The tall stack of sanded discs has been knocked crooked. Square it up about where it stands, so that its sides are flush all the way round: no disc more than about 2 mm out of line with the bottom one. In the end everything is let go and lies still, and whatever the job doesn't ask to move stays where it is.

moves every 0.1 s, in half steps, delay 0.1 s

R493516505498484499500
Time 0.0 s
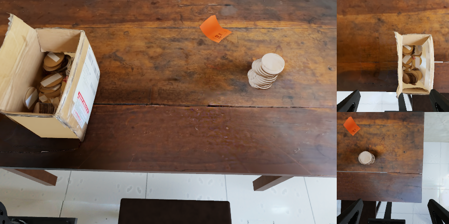C563 R595548311499589546600501500094 L419549316502588547600500496095

R486532511496468498500
R473554518495454497500
R465564525496446498500
R459572531498444499500
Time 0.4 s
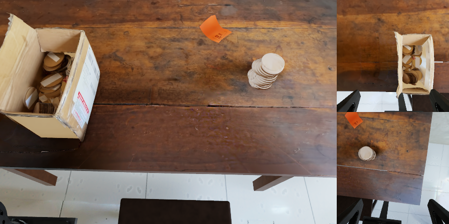C563 R594554312495591542599500512094 L419549316502588547600500496095

R455574535501444498500
R459554531503454499500
R459554531504454500500
R459556533504454500500
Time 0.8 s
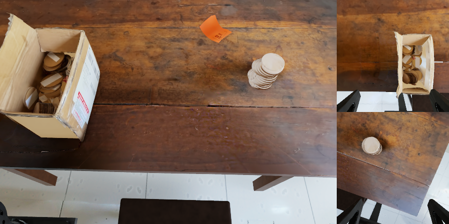C563 R589566316487592536594500534094 L419549316502588547600500496095

R461556527502458501500
R458562530500456500500
R458560530502456501500
R460554525501460503500
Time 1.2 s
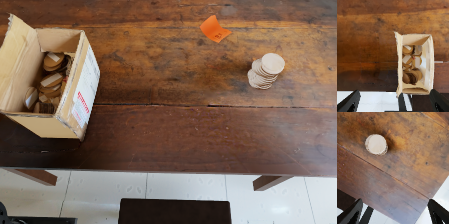C563 R585576320482593532586499551094 L419549316502588547600500496095

R465550520501462503500
R469542518501464503500
R469538513501464503500
R470534510498468504500
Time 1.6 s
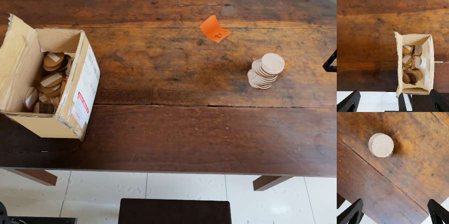C563 R582584323478593529576498565094 L419549316502588547600500496095

R475524505498476504500
R477520502497476505500
R476518499497476505500
R476520499495476504500
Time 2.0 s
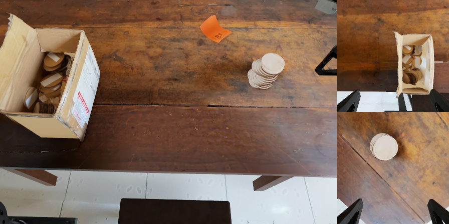C563 R580588325476594526569497572094 L419549316502588547600500496095

R476520499495476504500
R476518499495476504500
R479516498495476504500
R480508499497482505500
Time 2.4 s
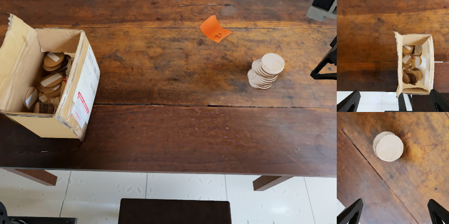C563 R579591326475594522562498578094 L419549316502588547600500496095

R481502497499486506500
R483496498499490506500
R483494498499492506500
R484494496499494506500
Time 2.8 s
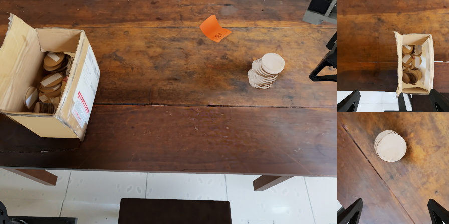C563 R578592326474594521559498581094 L419549316502588547600500496095

R484496496498494508500
R487496495497494505500
R492496498
R495498497
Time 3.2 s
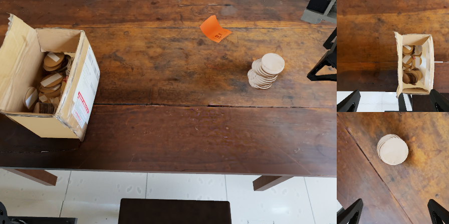C563 R577592326472594521557499582094 L419549316502588547600500496095

R498500495
R500502496
hold
hold
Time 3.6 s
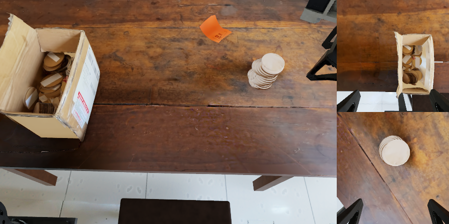C563 R576591326471594520556500583094 L419549316502588547600500496095

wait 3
R495524504
R490550506500502500500
R484578510
R483594511
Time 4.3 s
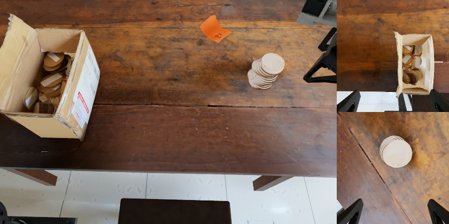C563 R575595326471594519555501583094 L419549316502588547600500496095

R484586519
R482582527507506499500
R479580532507506499500
R480576530507506499500
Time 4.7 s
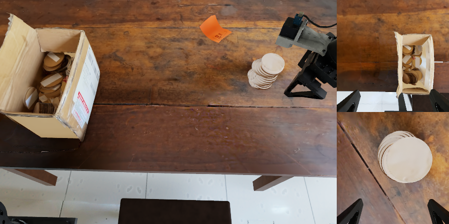C563 R571609326470594516555503584094 L419549316502588547600500496095

R478564534505506498500
R476548533506506496500
R476536533506506496500
R485526526506508496500
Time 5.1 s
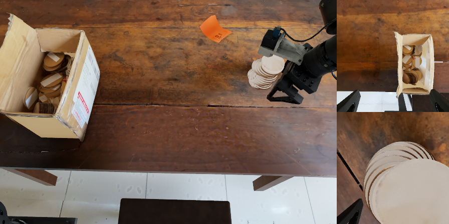C563 R566618330469594516554503584094 L419549316502588547600500496095

R489516526506508496500
R492510525505508496500
R491510522503508495500
R493508523504506497500
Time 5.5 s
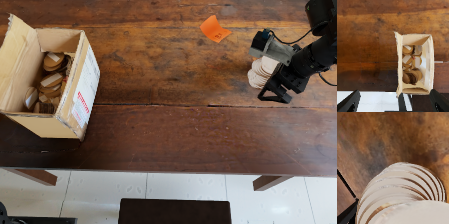C563 R562621332469594517554503584094 L419549316502588547600500496095

R494506520504506497500
R494506520504506497500
R492506520502506496500
R495504518503506495500
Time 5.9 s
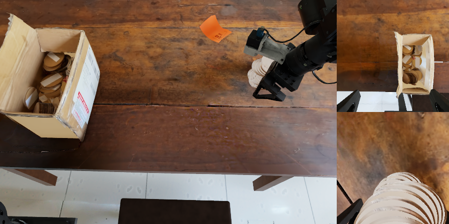C563 R560622334469593517555503584094 L419549316502588547600500496095

R502504514503506495500
R507504508503506495500
R509504509502506496500
R509504509504506497500
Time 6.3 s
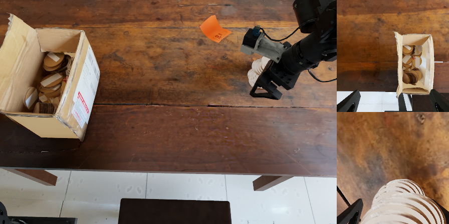C563 R559622335469594517555502584094 L419549316502588547600500496095

R509502509504506497500
R508502506502504496500
R508504502
R504504500
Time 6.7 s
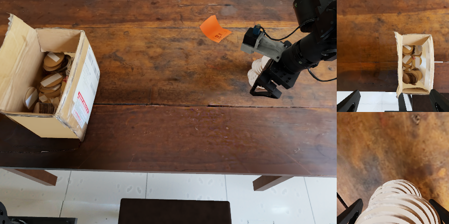C563 R559622336471594519556501583094 L419549316502588547600500496095

R503502499
hold
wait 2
R501500498500500500494
R501500498500500500494
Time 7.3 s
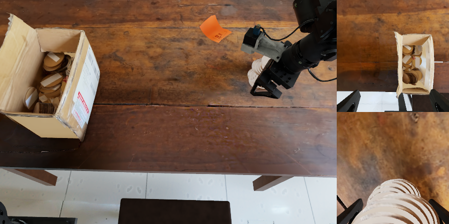C563 R560622336471594519556500583093 L419549316502588547600500496095

R501500498500500500488
R499502497500500500488
R499500497500500500488
R501502498500500500488
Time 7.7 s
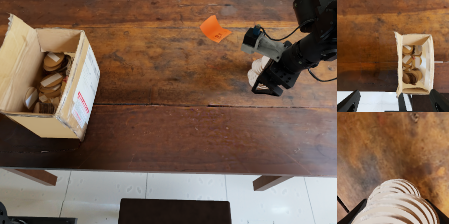C563 R560622336471594519556500583078 L419549316502588547600500496095

R501500498500500500488
R501502498500500500488
R499502497500500500488
R500502496499500502488
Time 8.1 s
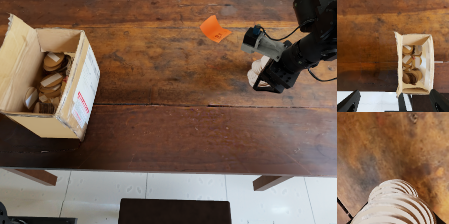C563 R560622337471594520557500582060 L419549316502588547600500496095

R500500496497500501488
R499500493497500501492
R497500492
R498500495
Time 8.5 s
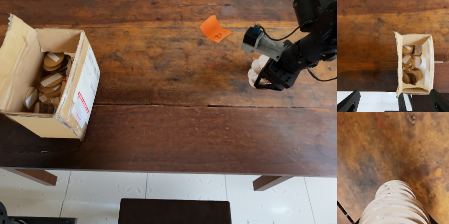C563 R560622337471594521557499582049 L419549316502588547600500496095

R498500495
R500500496
R498500495497500501540
R500500496497500501540
R498498499499500502527
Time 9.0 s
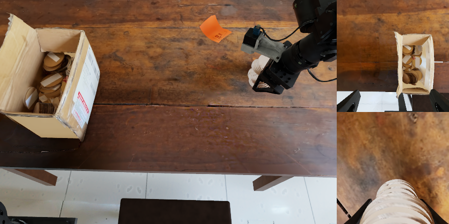C563 R560623336472594519557500582077 L419549316502588547600500496095

R498496508504500502506
R497494510
R497494510
R497494510
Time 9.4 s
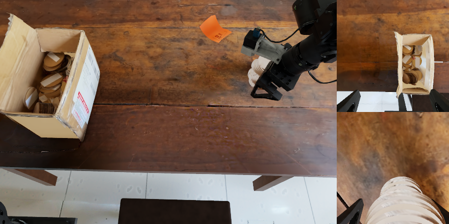C563 R560623335472594518557502582093 L419549316502588547600500496095

R498496508
R500494509503512499500
R501492507502524501500
R505492507500538500500
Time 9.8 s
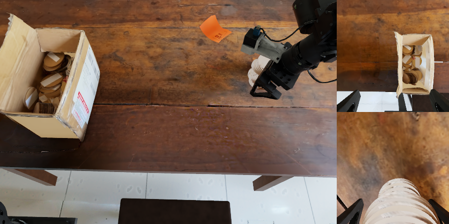C563 R560623336471594519559502581093 L419549316502588547600500496095

R510490507501548498500
R510486507502556496500
R511486510505560496500
R511486510505562496500
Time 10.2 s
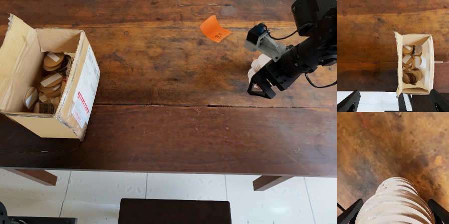C563 R560623335475594523575504566093 L419549316502588547600500496095

R511488513505562496500
R511488513505562496500
R512488511505564494500
R511488510507564495500
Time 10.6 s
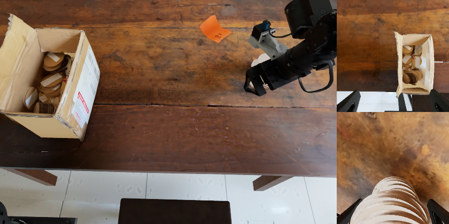C563 R560623335483594528590504543093 L419549316502588547600500496095

R513486509507564495500
R515486510507566495500
R515486510507566495500
R515486510507566495500
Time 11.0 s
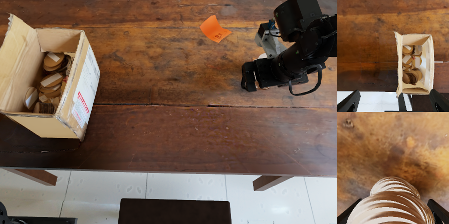C563 R559623334492595531599503516093 L419549316502588547600500496095

R515486510505564494500
R515486510505566494500
R514486512505566491500
R515492510505562491500
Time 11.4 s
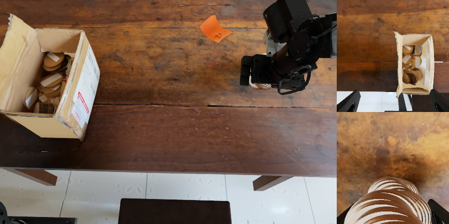C563 R559622334501595533599504486093 L419549316502588547600500496095

R517498506500560491500
R520504501498554490500
R517504502498548490500
R513504502501540489500
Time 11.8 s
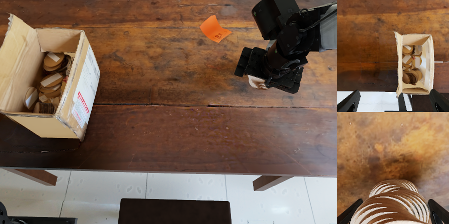C563 R558621335509595531592504461093 L419549316502588547600500496095

R511506505501534489500
R510506507502526487500
R511506510502522487500
R512504506502514487494
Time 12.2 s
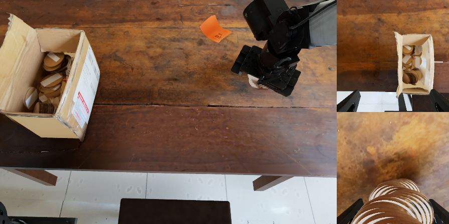C563 R557622335513595529585504448093 L419549316502588547600500496095

R512500506502510487494
R513500505502506487488
R512500506502504487488
R512500506502502487488
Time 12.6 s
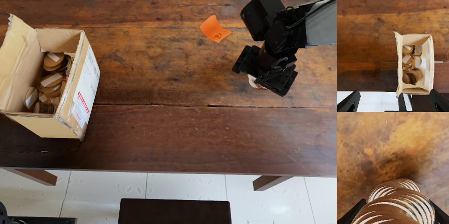C563 R557622335514595528583504444081 L419549316502588547600500496095

R512500506500502487488
R511500505501502489488
R510498503500500491488
R506498501500500496488
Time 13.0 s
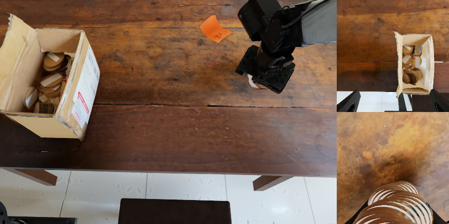C563 R558622336519594528582501443064 L419549316502588547600500496095

R504498502501500498488
R499500502500500500489
R499500502501500503493
hold
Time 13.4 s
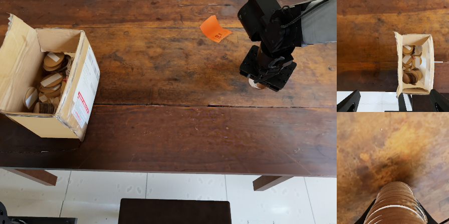C563 R559622336521594528582499443049 L419549316502588547600500496095

hold
hold
R497500501501500503525
R497500501501500503525
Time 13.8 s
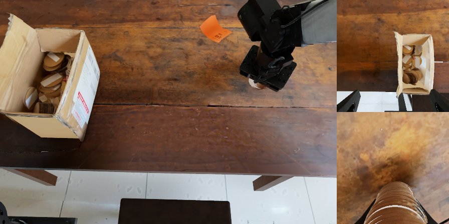C563 R559622336521594528582499443054 L419549316502588547600500496095

R497502501499500502514
hold
hold
hold
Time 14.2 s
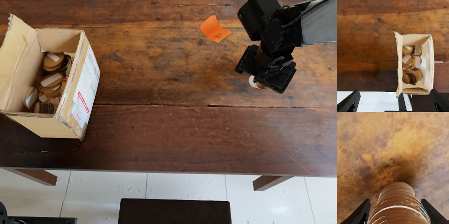C563 R559622336520594529582500443073 L419549316502588547600500496095

R499482497
R501462498
R501452498
R501446498
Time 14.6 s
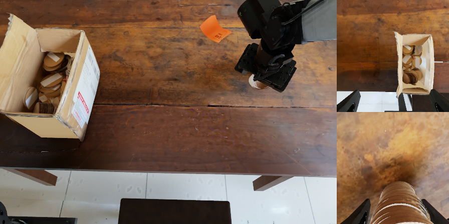C563 R559621337520594529582500443073 L419549316502588547600500496095

R503456495
R502462496
R502470496
R501474498
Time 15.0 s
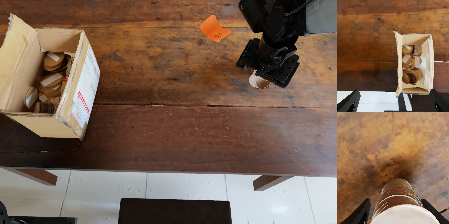C563 R559618336520594527582499443073 L419549316502588547600500496095

R502474501
R501472503
R499476502
R498484504
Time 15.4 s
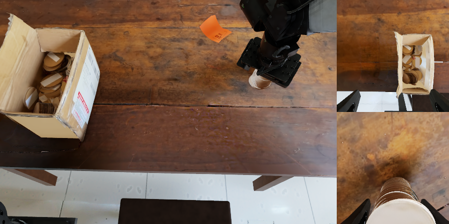C563 R559616336520594528582499443073 L419549316502588547600500496095

R499494502
hold
hold
hold
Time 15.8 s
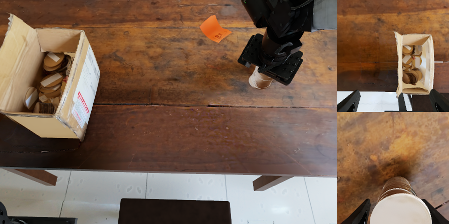C563 R559614336520594529582500443073 L419549316502588547600500496095

hold
R502502501500500500495
R502502501500500500495
R500502500500500500492
R500502500500500500492
R500502500500500500492
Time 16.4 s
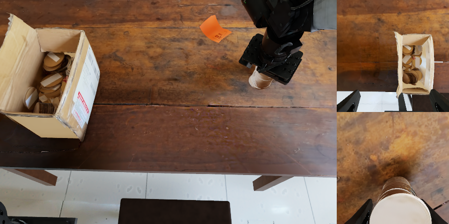C563 R559614336520594529582500443066 L419549316502588547600500496095

R501502498500500500492
R501502498500500500492
R501502498500500500492
R501502498500500500492
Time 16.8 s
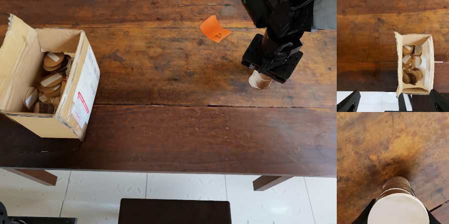C563 R559614336520594529582500443053 L419549316502588547600500496095

R501502498500500500494
hold
hold
hold
R501502498500500500540
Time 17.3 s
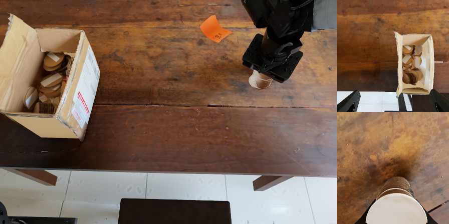C563 R559614336520594529582500443049 L419549316502588547600500496095

R501502498500500500540
R500502500500500500528
R500500500500500500506
hold
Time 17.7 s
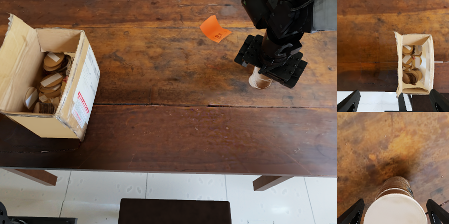C563 R559615336520594528582500443092 L419549316502588547600500496095

hold
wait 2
R497500501500486500500
R497500501500474500500
R493500501500460500500
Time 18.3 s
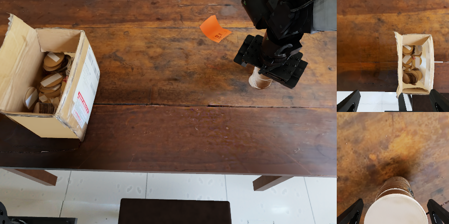C563 R559615336519594529584500445093 L419549316502588547600500496095

R490496506501450498500
R491494509503444499500
R491496509503440499500
R493496505502438501500
